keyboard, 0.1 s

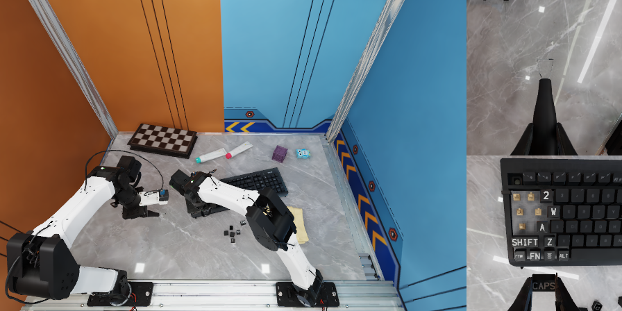R -119 816 413, -3 96 27, 97 -4 25, 24. L -315 758 360, 11 99 4, 23 1 -97, 23. Camera 885, 0 77 64, 100 0 0

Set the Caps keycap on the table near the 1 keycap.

R> d8 f2 s12 x3 L> x23
